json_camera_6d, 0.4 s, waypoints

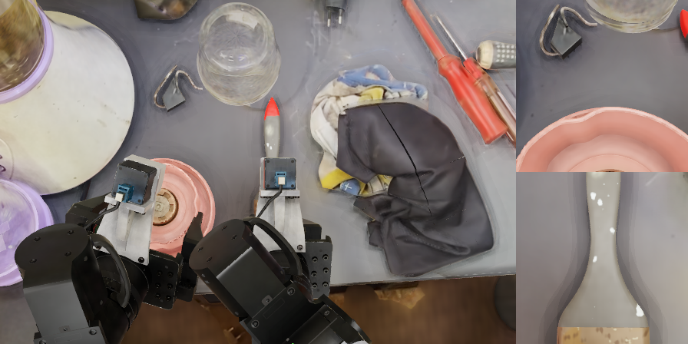R 16 56 807, -4 -44 90, 100 0 5, 40. L -103 40 763, 23 -57 79, 96 28 -8, 83. Camera 824, 0 -20 -98
{"right": {"position": [0.016, 0.056, 0.807], "rotation": [0.022, -0.899, -0.437, 0.999, 0.002, 0.045], "gripper": 0.040}, "left": {"position": [-0.103, 0.040, 0.763], "rotation": [0.179, -0.769, -0.613, 0.956, 0.284, -0.077], "gripper": 0.083}}

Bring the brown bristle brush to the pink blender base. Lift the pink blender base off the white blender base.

{"right": {"position": [0.027, 0.054, 0.812], "rotation": [0.052, -0.885, -0.464, 0.999, 0.052, 0.013], "gripper": 0.059}, "left": {"position": [-0.109, 0.042, 0.767], "rotation": [0.158, -0.769, -0.619, 0.968, 0.244, -0.056], "gripper": 0.095}}
